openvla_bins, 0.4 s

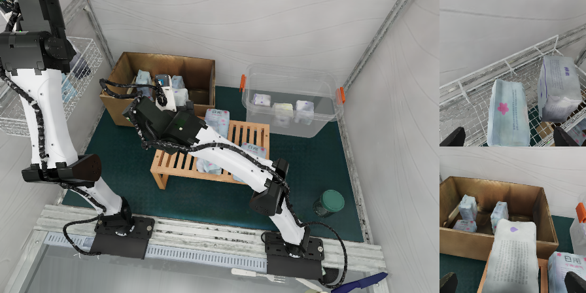R -141 -126 688, -5 -59 81, 100 -5 2, 91. L -461 -237 593, -71 -22 66, 62 -65 45, 78. Camera 879, 3 -53 -85

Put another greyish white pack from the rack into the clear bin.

127 126 159 115 126 124 255 114 131 151 120 135 115 216
